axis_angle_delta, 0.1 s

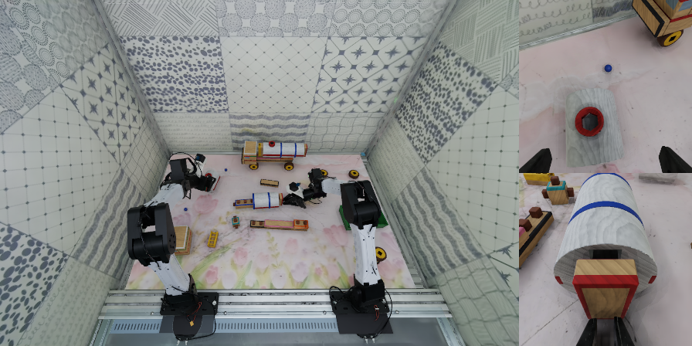R 420 -73 17, -6 90 -42, 100 7 0, 13. L 485 302 124, 70 -31 -64, -39 -92 2, 86. Camera -112 59 894, 63 -1 -78, -1 -100 0

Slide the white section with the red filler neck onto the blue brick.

right gripper: 1.2
left position: 0.8 0.8 -1.0; rotation: 0.08 -0.08 0.99 6.1; gripper: 8.7
